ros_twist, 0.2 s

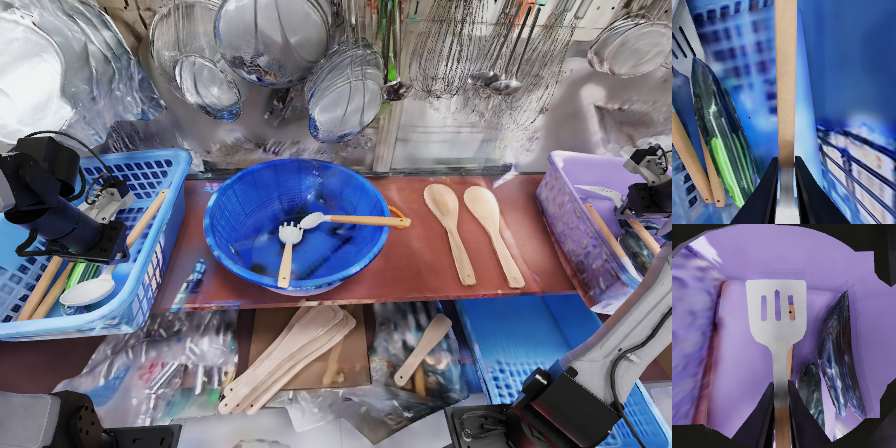R 377 -694 86, 41 -8 -91, -7 -100 5, 14. L 295 356 86, 29 -1 -96, -13 -99 -3, 19. Camera -69 -5 558, 67 -6 -74, -6 -100 3

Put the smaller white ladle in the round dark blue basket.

right_twist: {linear: {x: 0.005, y: -0.005, z: 0.019}, angular: {x: -0.05, y: -0.01, z: -0.03}}
right_gripper: {position: 0.000}
left_twist: {linear: {x: 0.009, y: -0.005, z: -0.001}, angular: {x: -0.01, y: -0.02, z: 0.01}}
left_gripper: {position: 0.000}
